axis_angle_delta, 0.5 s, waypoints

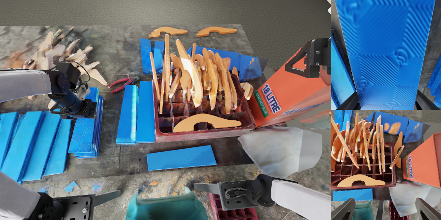R 272 -357 443, 50 -1 -87, -2 -100 0, 92. L 327 282 102, 0 -1 -100, -4 -100 1, 70. Camera 63 2 688, 42 -8 -90, -8 -100 5

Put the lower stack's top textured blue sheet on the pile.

right position: 0.0 0.0 0.0
left position: -0.9 0.6 -3.0; rotation: 0.06 0.90 0.42 0.5; gripper: 3.0
